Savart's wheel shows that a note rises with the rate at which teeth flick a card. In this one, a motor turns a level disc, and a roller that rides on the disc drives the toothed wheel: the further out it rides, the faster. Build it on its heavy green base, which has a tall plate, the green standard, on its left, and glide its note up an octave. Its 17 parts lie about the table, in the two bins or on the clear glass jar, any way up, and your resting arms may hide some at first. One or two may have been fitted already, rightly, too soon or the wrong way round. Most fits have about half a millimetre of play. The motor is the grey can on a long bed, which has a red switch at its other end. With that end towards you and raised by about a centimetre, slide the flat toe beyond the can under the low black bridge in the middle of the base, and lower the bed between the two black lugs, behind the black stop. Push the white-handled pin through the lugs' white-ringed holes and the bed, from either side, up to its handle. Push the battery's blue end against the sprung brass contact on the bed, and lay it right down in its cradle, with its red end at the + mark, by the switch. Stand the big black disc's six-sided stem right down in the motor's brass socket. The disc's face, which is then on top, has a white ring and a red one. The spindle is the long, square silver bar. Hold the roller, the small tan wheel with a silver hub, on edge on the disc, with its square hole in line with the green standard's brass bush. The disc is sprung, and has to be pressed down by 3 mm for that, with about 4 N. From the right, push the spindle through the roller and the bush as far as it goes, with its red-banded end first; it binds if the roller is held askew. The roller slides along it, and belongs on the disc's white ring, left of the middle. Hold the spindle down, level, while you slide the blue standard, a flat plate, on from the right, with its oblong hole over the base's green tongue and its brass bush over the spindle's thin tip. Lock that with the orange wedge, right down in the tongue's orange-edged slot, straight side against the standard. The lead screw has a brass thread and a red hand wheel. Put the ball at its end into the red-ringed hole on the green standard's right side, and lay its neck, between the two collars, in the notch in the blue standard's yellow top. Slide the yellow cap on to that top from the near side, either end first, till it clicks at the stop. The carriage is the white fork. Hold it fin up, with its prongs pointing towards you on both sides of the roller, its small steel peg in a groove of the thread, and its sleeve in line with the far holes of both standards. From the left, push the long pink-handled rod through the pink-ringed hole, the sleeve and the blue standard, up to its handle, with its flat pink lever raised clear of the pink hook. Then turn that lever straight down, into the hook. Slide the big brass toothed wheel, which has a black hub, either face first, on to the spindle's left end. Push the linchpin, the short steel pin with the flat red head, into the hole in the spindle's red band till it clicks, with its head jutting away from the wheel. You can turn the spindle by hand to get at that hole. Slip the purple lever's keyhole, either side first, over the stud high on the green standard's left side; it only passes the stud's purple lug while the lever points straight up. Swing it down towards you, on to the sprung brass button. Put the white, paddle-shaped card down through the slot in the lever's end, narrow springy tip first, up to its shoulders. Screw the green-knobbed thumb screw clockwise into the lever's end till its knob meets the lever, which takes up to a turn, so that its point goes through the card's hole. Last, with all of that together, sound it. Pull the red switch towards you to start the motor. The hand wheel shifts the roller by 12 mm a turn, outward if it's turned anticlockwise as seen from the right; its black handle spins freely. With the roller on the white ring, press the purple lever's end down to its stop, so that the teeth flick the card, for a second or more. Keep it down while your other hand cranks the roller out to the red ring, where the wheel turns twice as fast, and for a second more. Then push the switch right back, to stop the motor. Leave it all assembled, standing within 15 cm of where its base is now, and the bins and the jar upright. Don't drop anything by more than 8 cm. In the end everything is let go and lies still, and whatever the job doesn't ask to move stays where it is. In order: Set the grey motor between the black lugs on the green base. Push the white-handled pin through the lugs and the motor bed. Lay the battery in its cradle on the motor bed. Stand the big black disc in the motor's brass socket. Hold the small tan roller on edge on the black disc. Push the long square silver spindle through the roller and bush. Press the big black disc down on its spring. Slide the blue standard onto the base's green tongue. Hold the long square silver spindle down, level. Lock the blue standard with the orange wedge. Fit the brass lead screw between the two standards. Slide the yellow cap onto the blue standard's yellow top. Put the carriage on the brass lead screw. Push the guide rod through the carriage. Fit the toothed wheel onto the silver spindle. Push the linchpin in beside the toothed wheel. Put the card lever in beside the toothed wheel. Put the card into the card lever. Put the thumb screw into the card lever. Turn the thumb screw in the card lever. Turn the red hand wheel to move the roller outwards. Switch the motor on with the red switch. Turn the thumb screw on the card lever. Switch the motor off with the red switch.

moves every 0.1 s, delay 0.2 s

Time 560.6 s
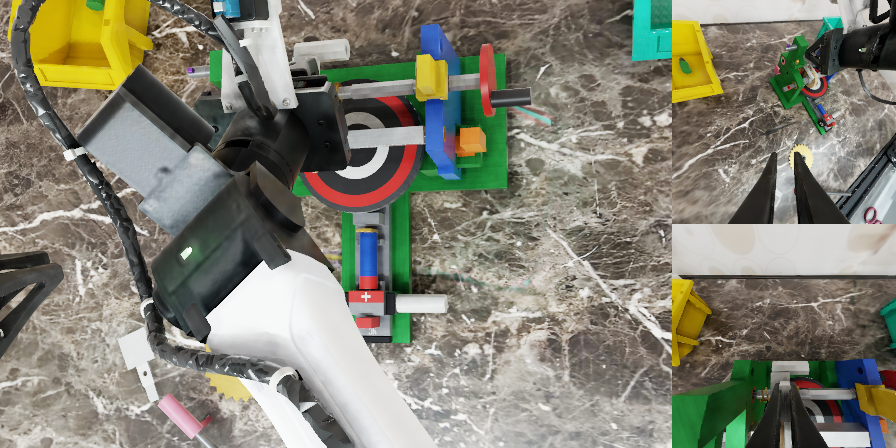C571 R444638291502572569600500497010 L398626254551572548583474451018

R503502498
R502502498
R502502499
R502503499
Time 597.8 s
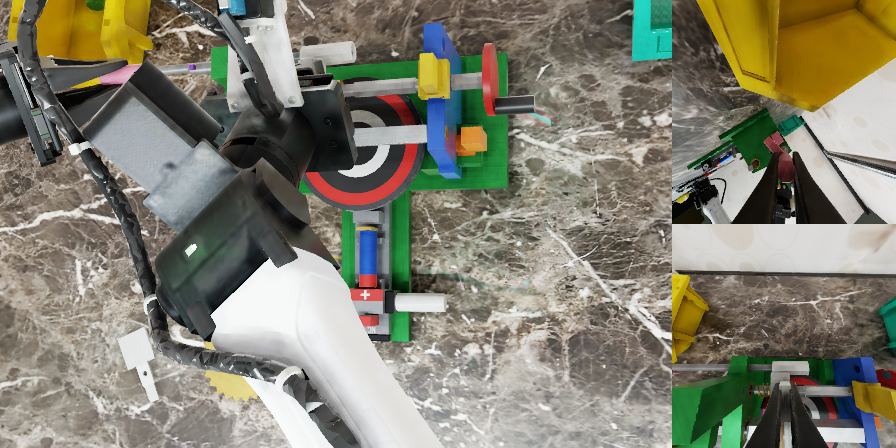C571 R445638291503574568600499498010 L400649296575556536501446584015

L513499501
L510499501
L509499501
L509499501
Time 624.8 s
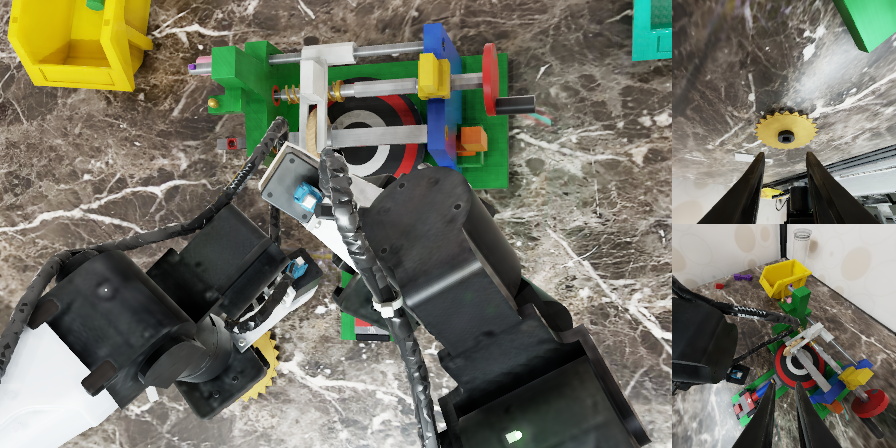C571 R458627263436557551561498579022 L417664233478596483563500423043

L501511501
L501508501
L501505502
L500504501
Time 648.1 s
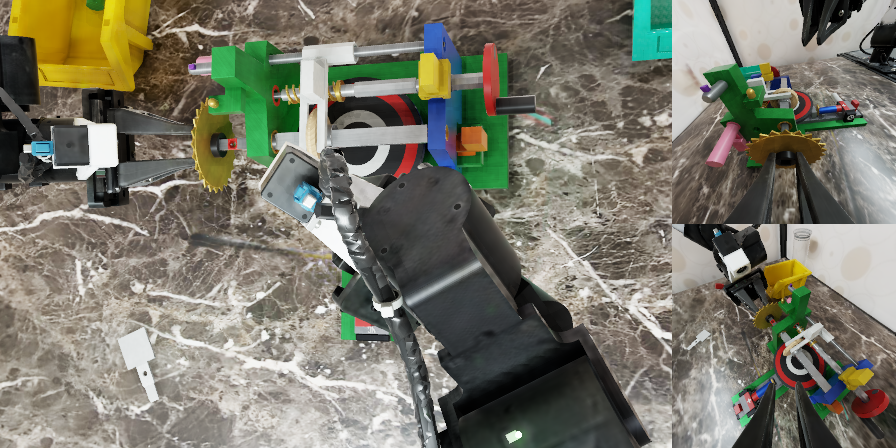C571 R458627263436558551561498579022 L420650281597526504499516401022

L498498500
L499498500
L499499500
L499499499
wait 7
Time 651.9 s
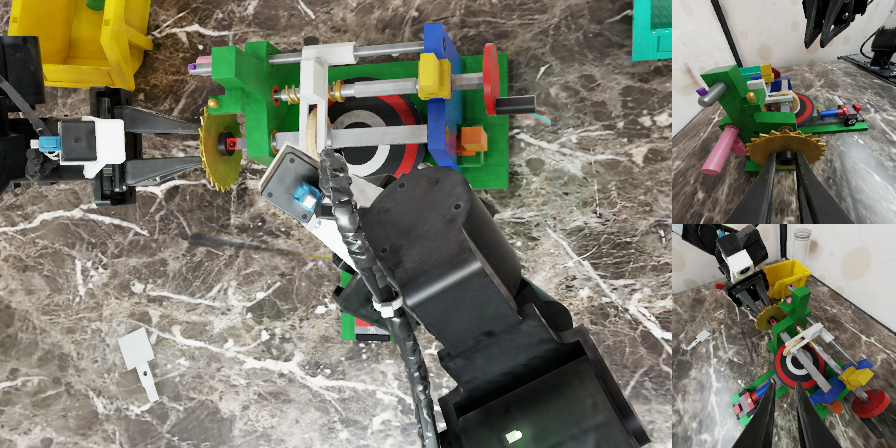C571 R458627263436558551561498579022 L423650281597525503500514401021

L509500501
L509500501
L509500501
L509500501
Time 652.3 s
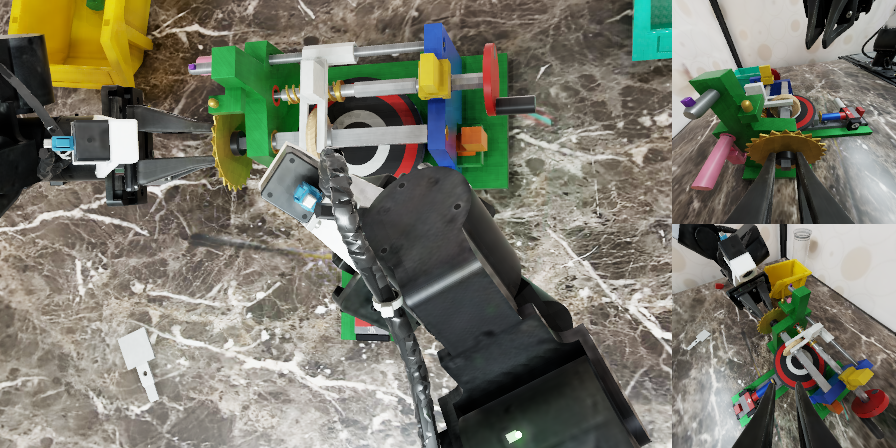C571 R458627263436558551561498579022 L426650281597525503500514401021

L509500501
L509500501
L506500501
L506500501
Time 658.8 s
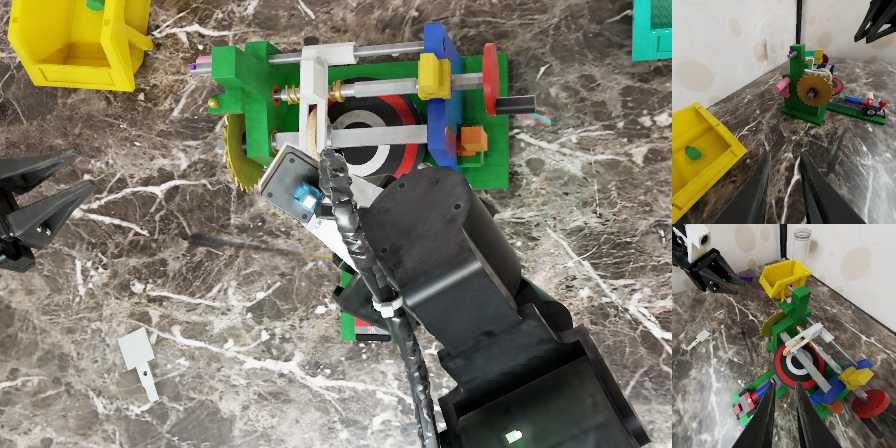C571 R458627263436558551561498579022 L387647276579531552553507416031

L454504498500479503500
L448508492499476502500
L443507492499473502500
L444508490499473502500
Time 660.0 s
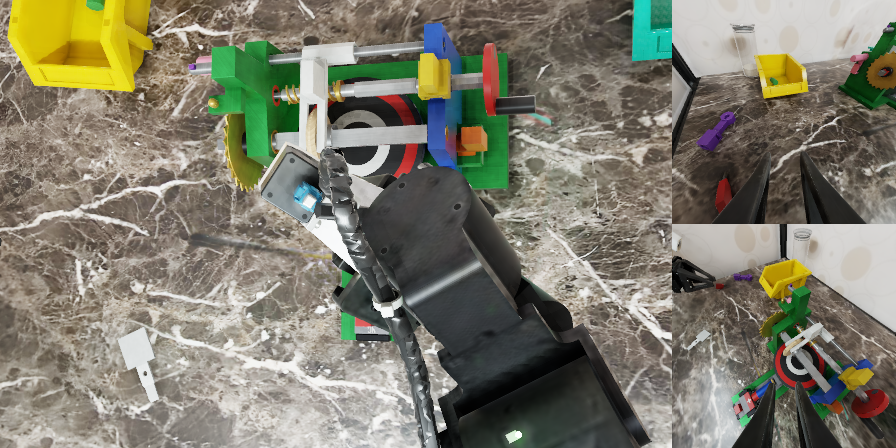C571 R458627263436558551561498579022 L352655263537535586592497461031

L462516492500482504500
L467515493500484505500
L468516493500485505500
L470514493500486505500
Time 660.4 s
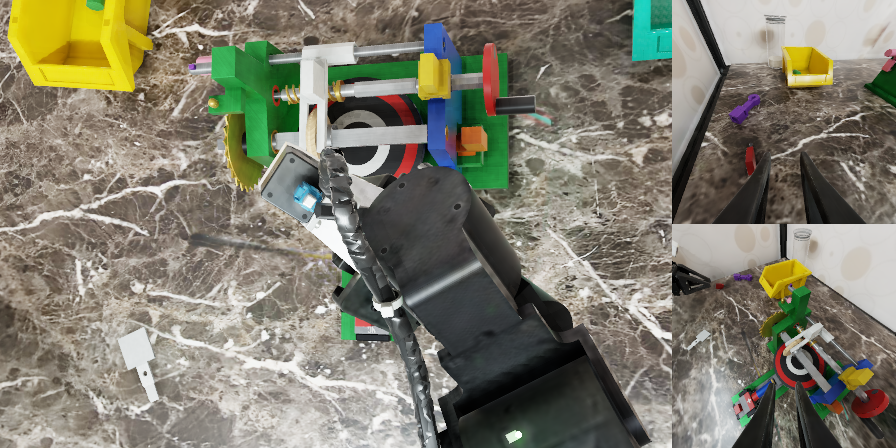C571 R458627263436558551561498579022 L343660259523536590597497476031

L471511494500487505500
L474509495500488505500
L476507495500489504500
L478508496500491504500
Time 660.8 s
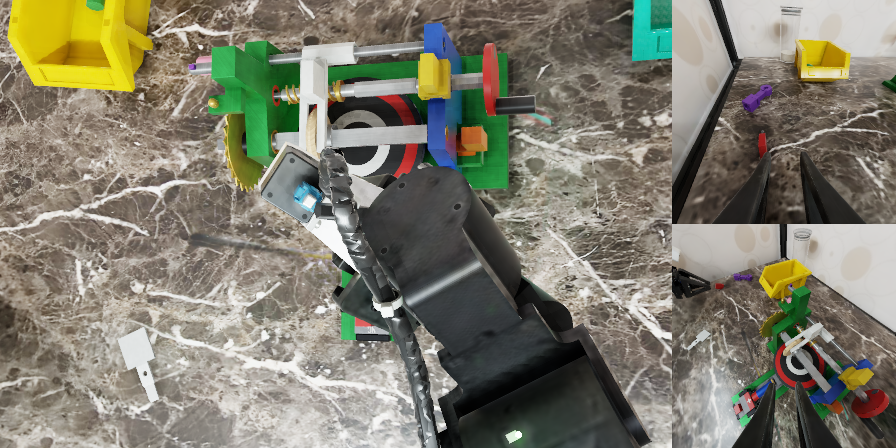C571 R458627263436558551561498579022 L338664257515537592599498485031

L477509496500492504500
L477511497500493504500
L479509497500494504500
L480505499500494505500
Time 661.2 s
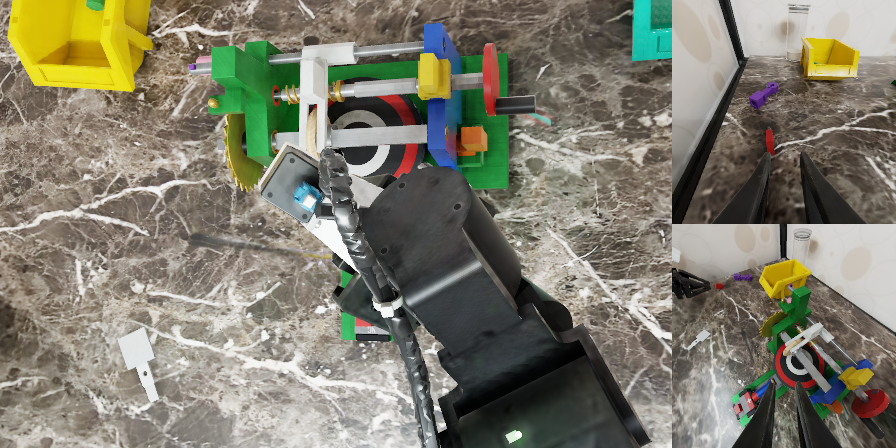C571 R458627263436558551561498579022 L336666257513537592599497488031

L481501500501495505500
L482500500501495505500
L482500500501495505500
L483501500501495505500
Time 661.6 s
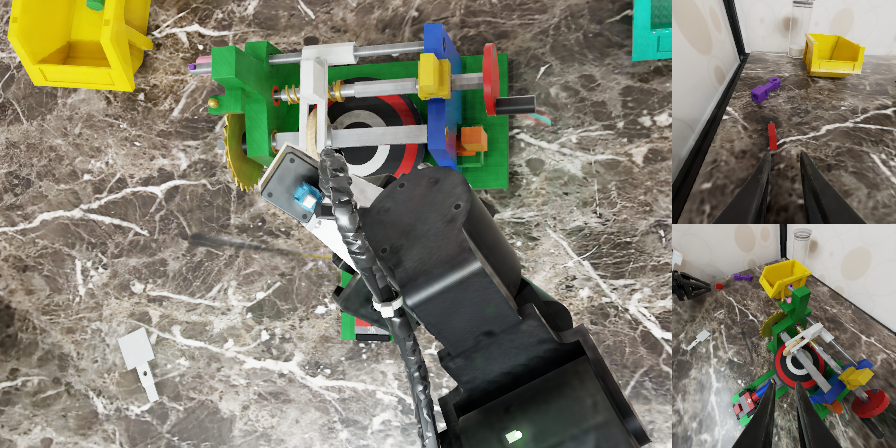C571 R458627263436558551561498579022 L336667256512538592599496488031

L485501500501496505500
L490500500500497504500
L494500500500498503500
L497500500
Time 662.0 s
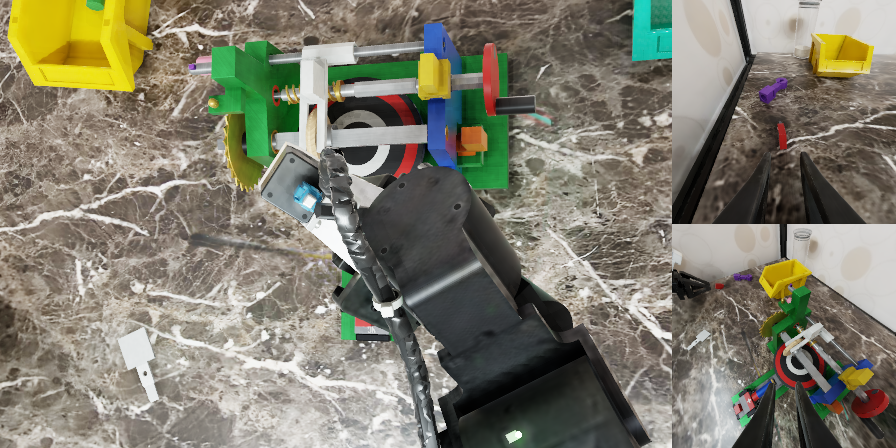C571 R458627263436558551561498579022 L333667257509537592600499491031

hold
hold
hold
hold
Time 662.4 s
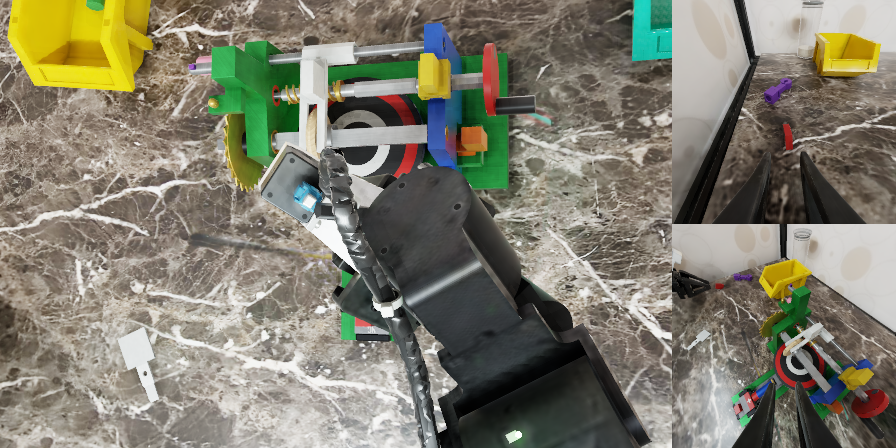C571 R458627263436558551561498579022 L331667257506537593600501493031

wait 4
L504501500500494499500
L507502502500487499500
L507504506501488499500
L503504512501491499500
L493501515502493500500
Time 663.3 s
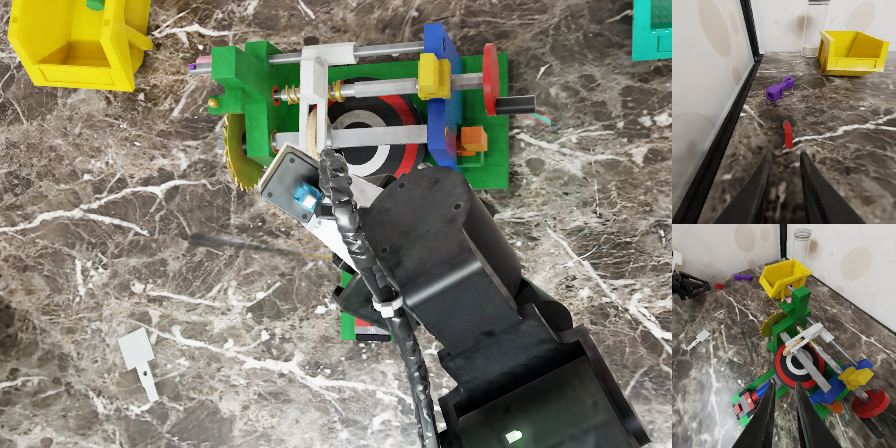C571 R458627263436558551561498579022 L334669256501539592600501498031

L493498515502495501500
L495496515503497501500
L497497510502498501500
L498499509
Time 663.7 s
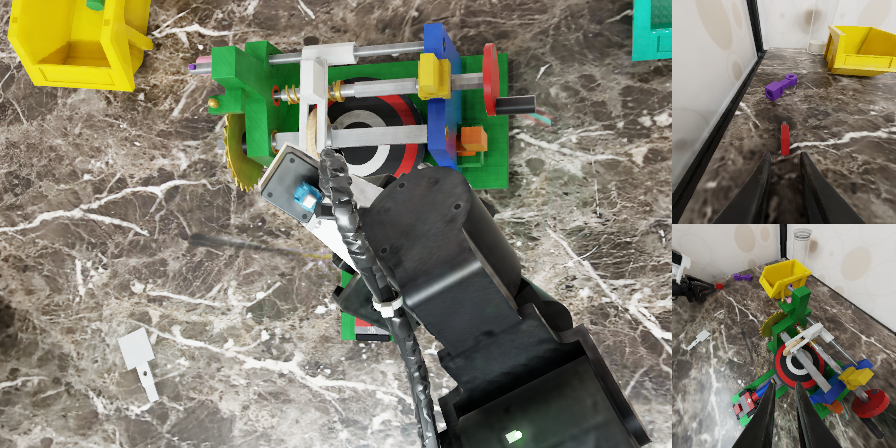C571 R458627263436558551561498579022 L333670260496538592600502503031

L499499509
L500500511
L500500511
L501500508
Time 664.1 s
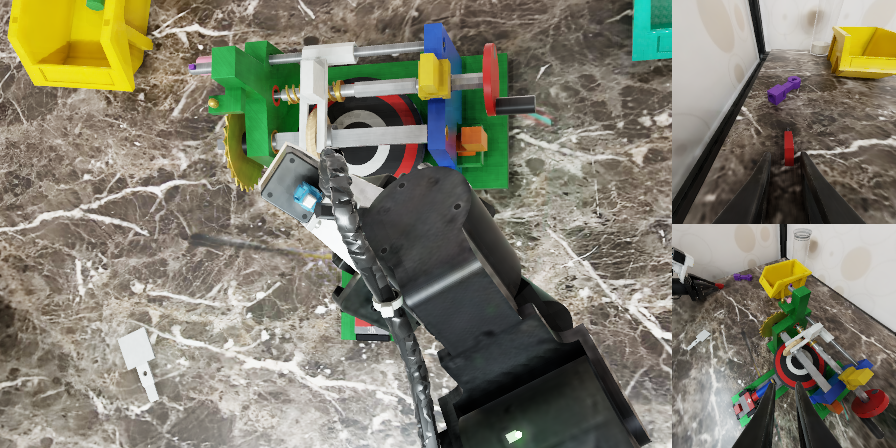C571 R458627263436558551561498579022 L332671262495538592600502504031

L501498505
L501498503
L501498503
L501498503
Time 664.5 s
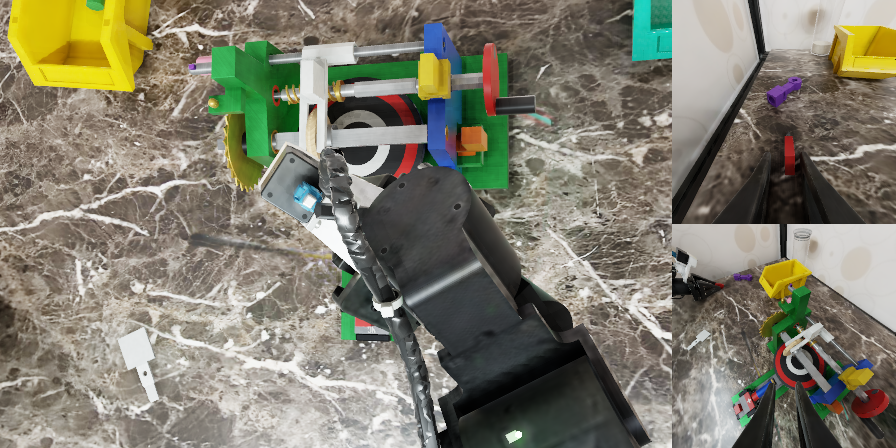C571 R458627263436558551561498579022 L332671264495538592600502504031

L502498503
L501498502
L501499502
hold
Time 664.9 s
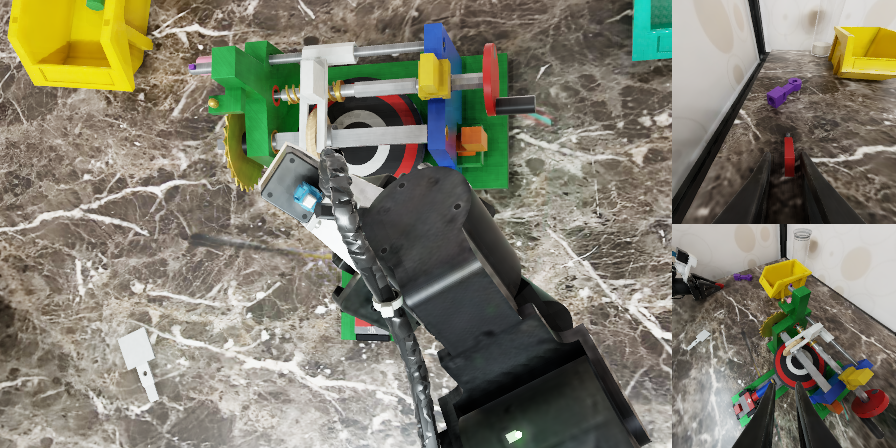C571 R458627263436558551561498579022 L332671264495538592600502505031

L500500500501500499469
L500500500501500500469
L500499500500500500488
L500499500500501500493
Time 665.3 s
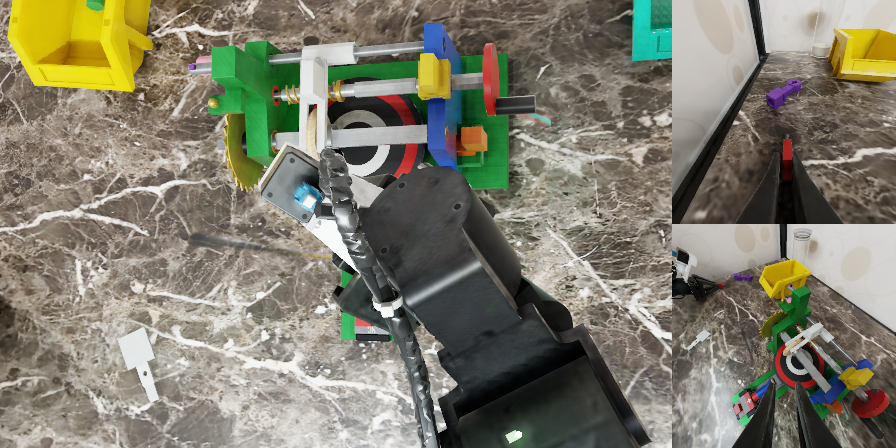C571 R458627263436558551561498579022 L332671264495537593600501505010

L500499500500501500493
L500499499500501500493
L501500499
L502500499
L502500500
L502500500
hold
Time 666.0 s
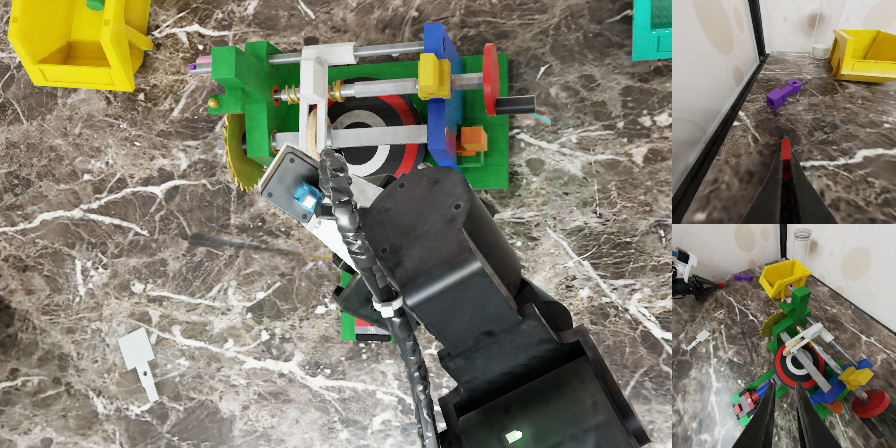C571 R458627263436558551561498579022 L332671265495537593600501504008

hold
hold
hold
hold
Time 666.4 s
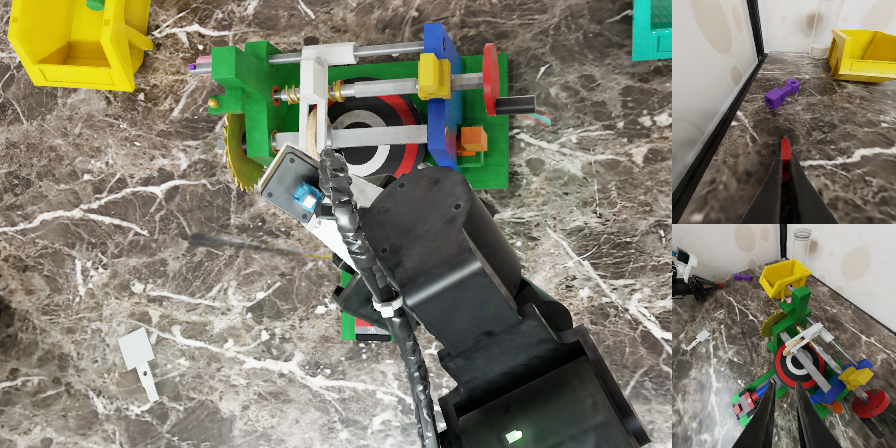C571 R458627263436558551561498579022 L333671265496537593600501504008

L500491500
L500482500
L499474500
L500473500
L499487497492503499493
L498498494485505499493
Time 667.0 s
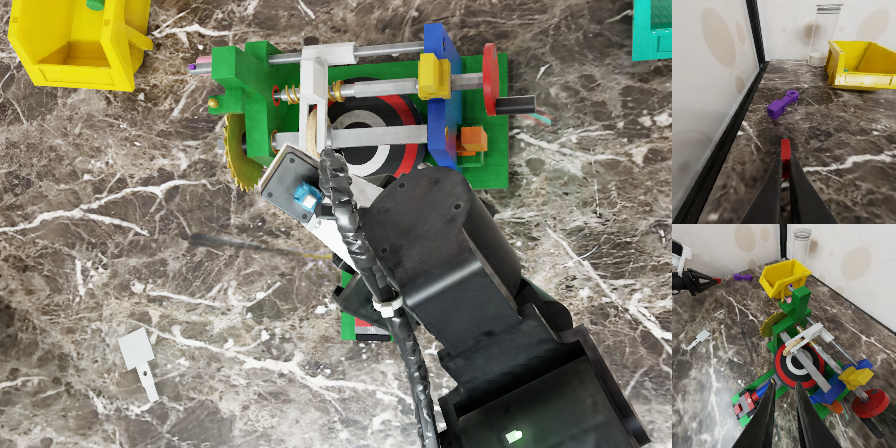C571 R458627263436558551561498579022 L332662265495535594600503504008

L504505499481510501493
L513510503479513501493
L525513508480517502493
L533512511481519502493
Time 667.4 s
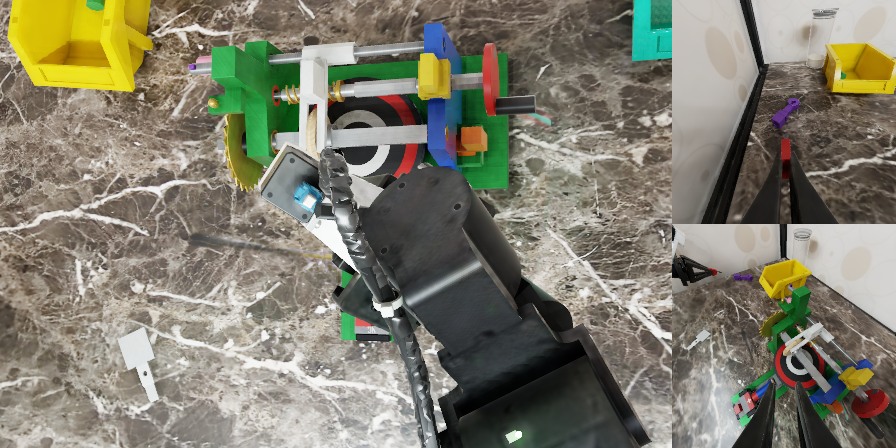C571 R458627263436558551561498579022 L330657267500544590600508497008

L538507513484520504493
L538502515486520505493
L538500515488520506493
L538499515488519506493
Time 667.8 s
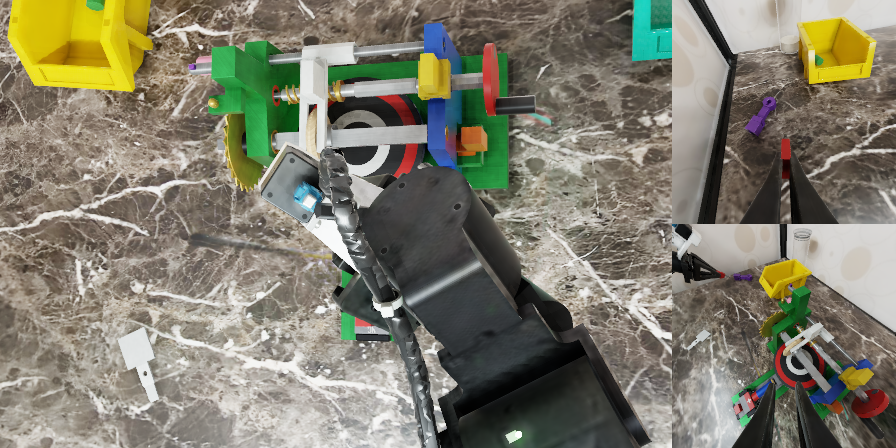C571 R458627263436558551561498579022 L340658272515555582597510476008

L525503508490513504493
L527505506490512503493
L530507506489513503493
L525507506491511503493
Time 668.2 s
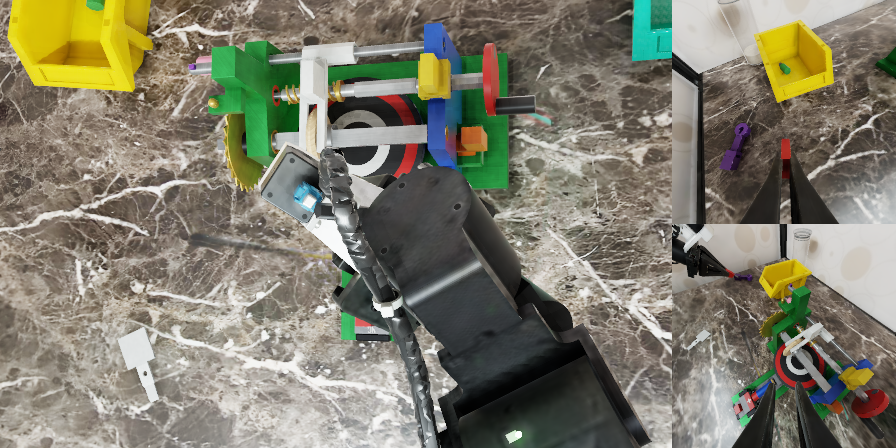C571 R458627263436558551561498579022 L353653278528562574588514455008

L530503507492513503493
L531503505491513504493
L527503505492511503493
L532501505492513504493
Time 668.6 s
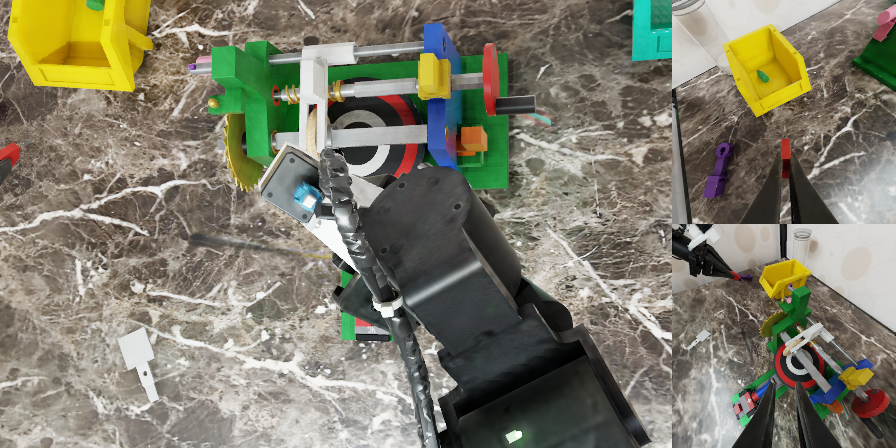C571 R458627263436558551561498579022 L362652281535566567581514443008

L534502503491514504493
L529503502492512504493
L533501501492513504493
L533501498491514504493
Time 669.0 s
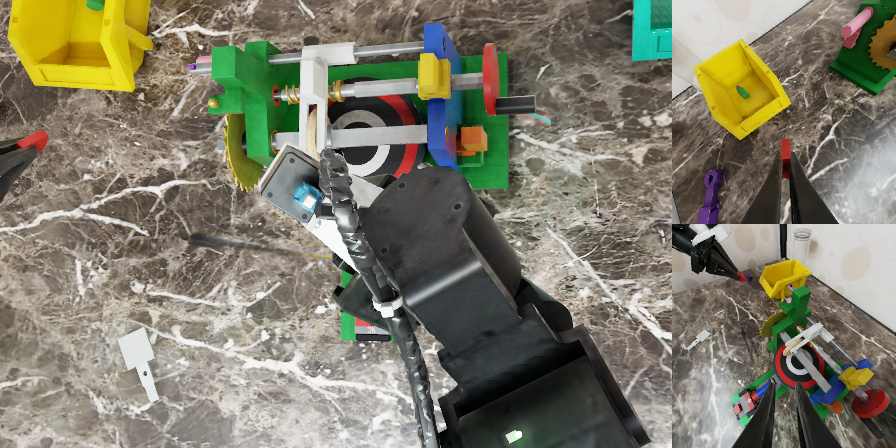C571 R458627263436558551561498579022 L375648284544570557569515429008

L529502499491512504493
L532500497492513505493
L534501494491514506493
L528502494491512506493
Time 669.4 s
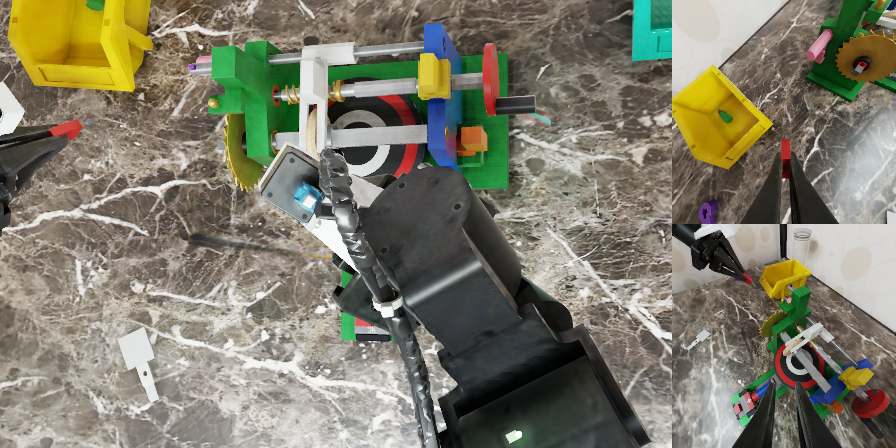C571 R458627263436558551561498579022 L385645284548572549558515420008

L530501494491514507493
L531501491491514508493
L524504491491511507493
L526504489491513509493
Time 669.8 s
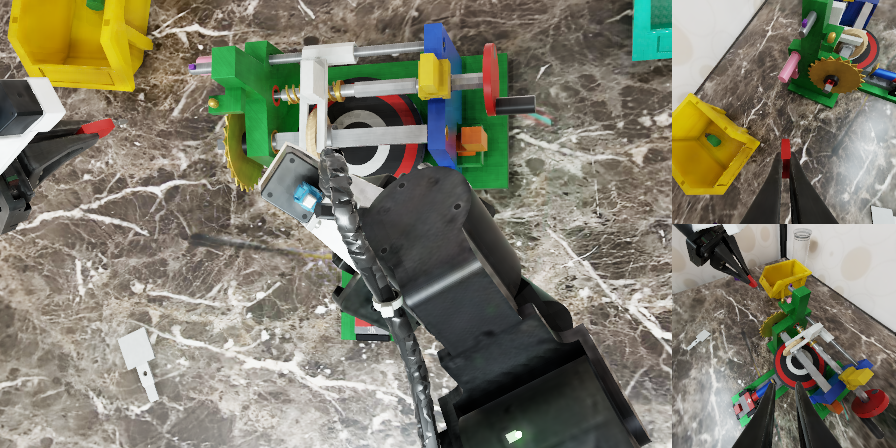C571 R458627263436558551561498579022 L397640284551577538543515411008

L524504489491514512493
L524504490492515515493
L523504489492516517493
L515509488492515519493
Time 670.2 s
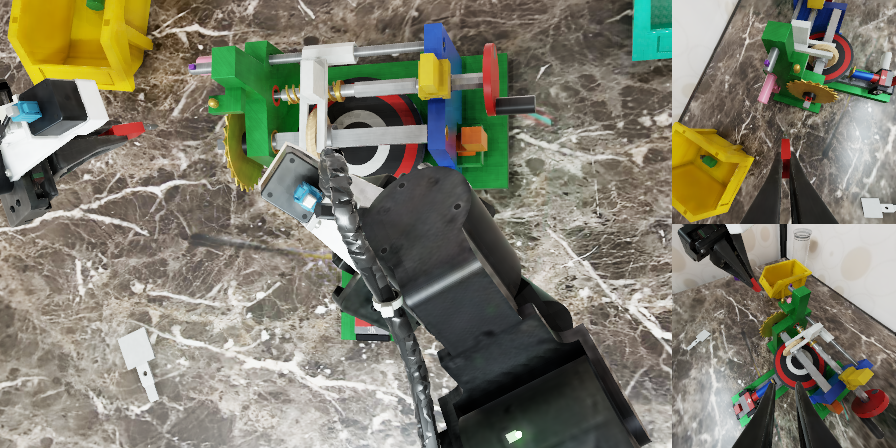C571 R458627263436558551561498579022 L408637282550582528527516405008

L507512491492514521493
L499516493493512523493
L495517495494512524493
L500517494494508519493
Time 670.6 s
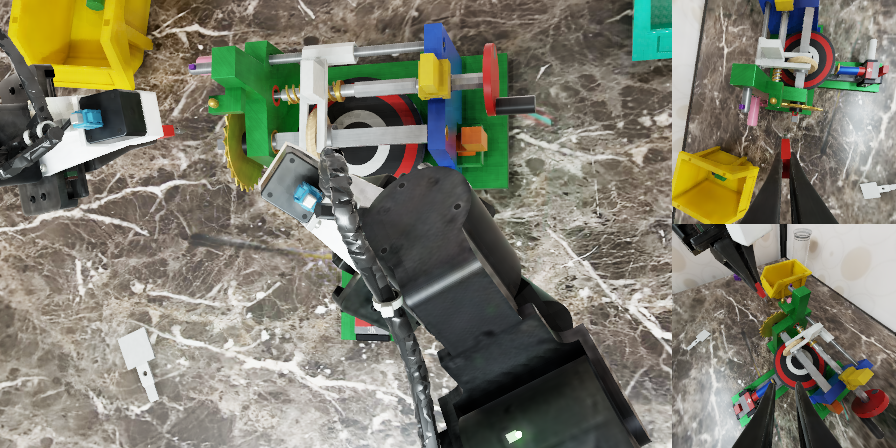C571 R458627263436558551561498579022 L414635281540590520508518402008

L504515494494504513493
L507514494495501508493
L504512496495499506493
L504511498496499504493
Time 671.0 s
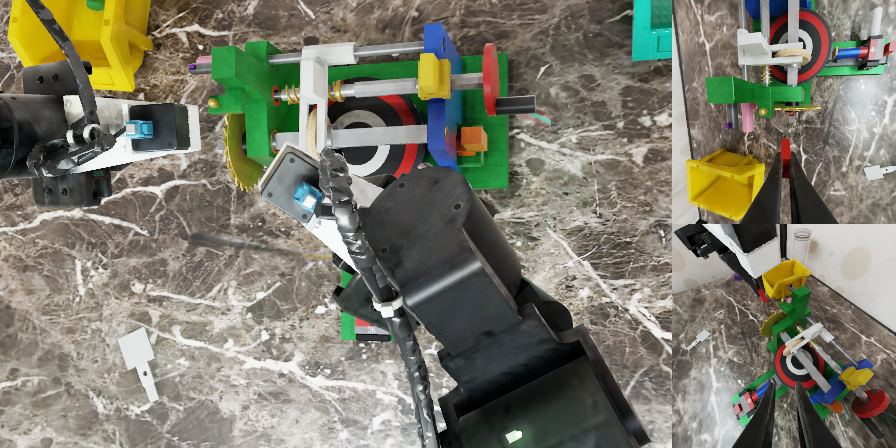C571 R458627263436558551561498579022 L416636281530594517498519402008

L505511499496498504493
L506511499496497503493
L508510500496497503493
L508510500496497503493
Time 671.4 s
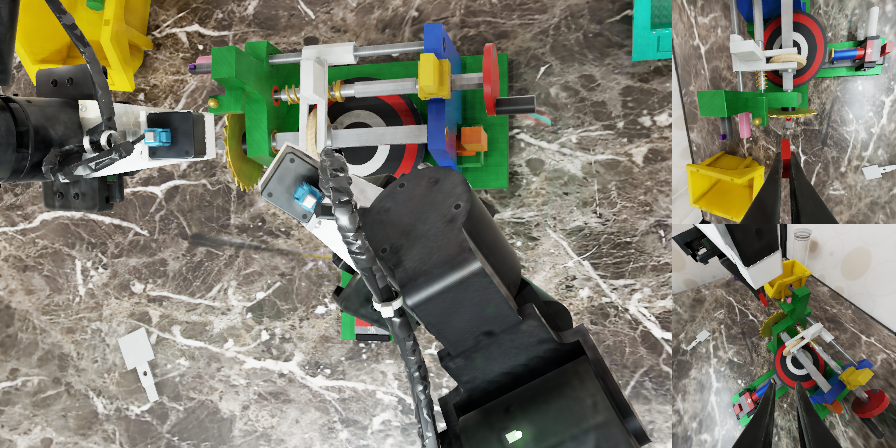C571 R458627263436558551561498579022 L419637280529594517496518402008

L507510500496497503493
L503511499495497503493
L500511499495497503493
L498511500496497503493
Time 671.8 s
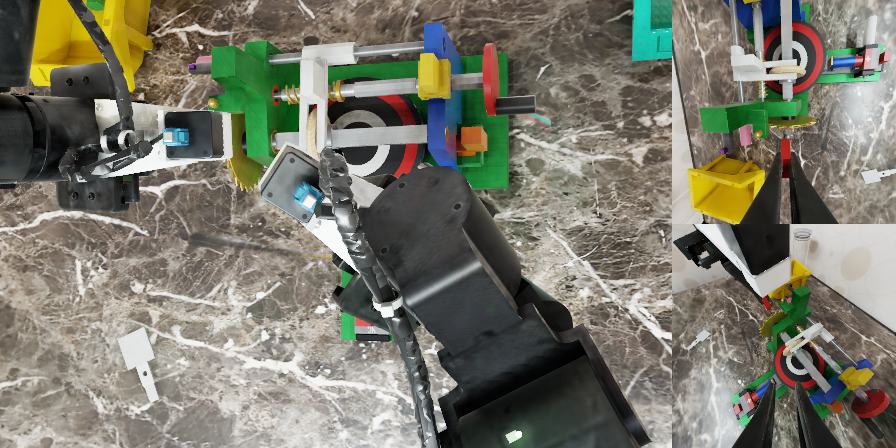C571 R458627263436558551561498579022 L422636280529594517496518402008

L498511499496497503493
L498511499496497503493
L499510499496498502493
L499506499498499502493
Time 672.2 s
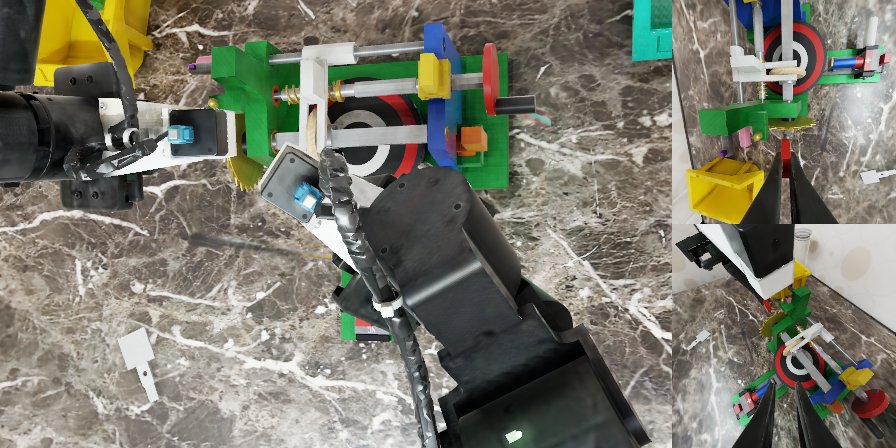C571 R458627263436558551561498579022 L422637280528595516497517402008

hold
hold
hold
L500498500
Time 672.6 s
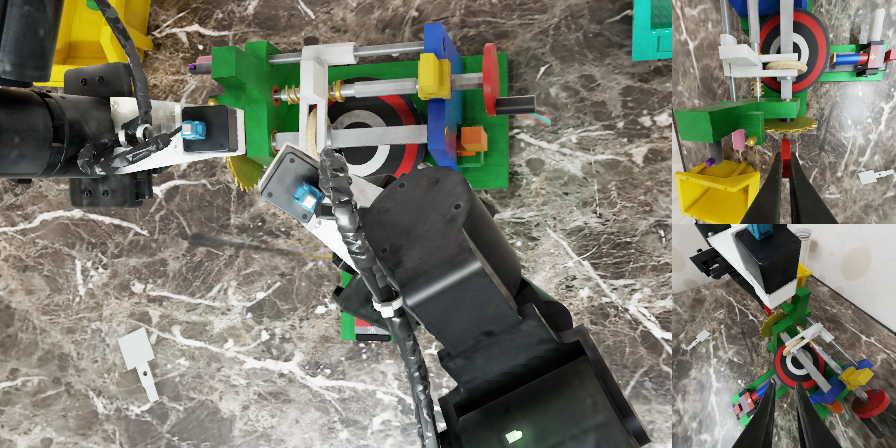C571 R458627263436558551561498579022 L421640280525596514498515401008

L500498500
L500498500
L500498500
L500498500
hold
L500498500
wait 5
L501500500500500499493
L502501499
L503503499
L503504499
L503504499
L502504499
L502504499
L502504499
L502502499
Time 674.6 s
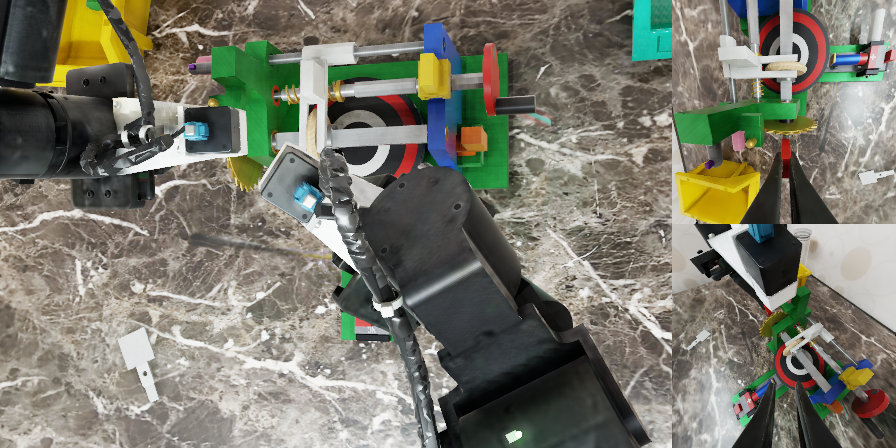C571 R458627263436558551561498579022 L422640280525596514498515401008

hold
hold
hold
hold
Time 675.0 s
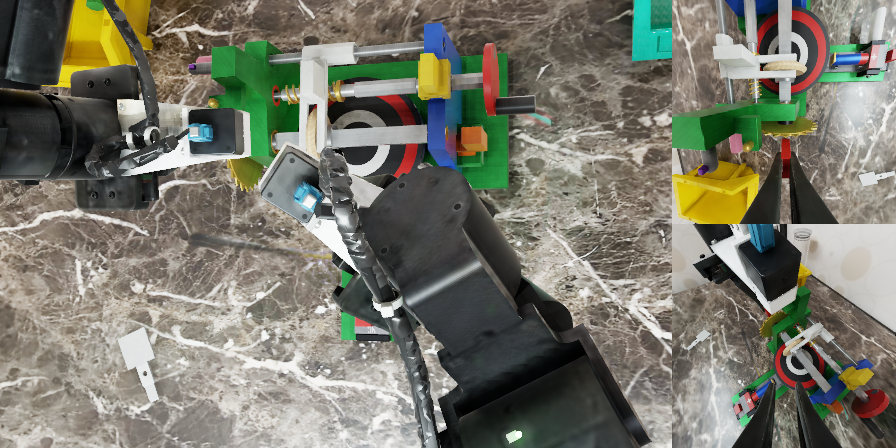C571 R458627263436558551561498579022 L422641280525596514498515401008

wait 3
L500501500
L500503500
L500504501
L500504501
L500504501
L499505501
